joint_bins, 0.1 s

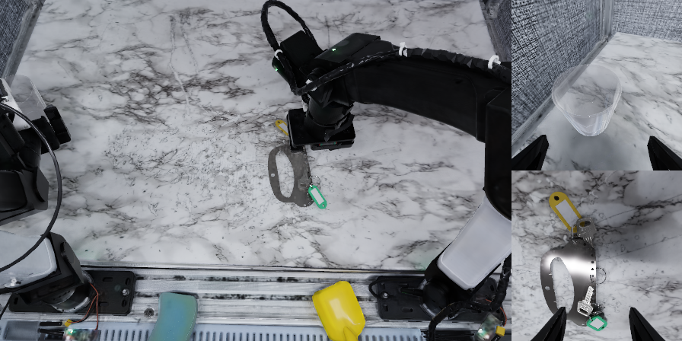R joints 40 98 68 -54 3 32, 255 -103 74, 13 1 -99, 13 -99 0, 58. L joints 24 78 8 47 -1 1, 301 437 82, 84 38 -38, 40 -92 -2, 94. Camera -136 -7 707, 47 1 -88, 2 -100 -1

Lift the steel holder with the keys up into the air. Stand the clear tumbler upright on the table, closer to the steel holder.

128 132 130 127 126 128 157 129 129 130 127 128 127 255
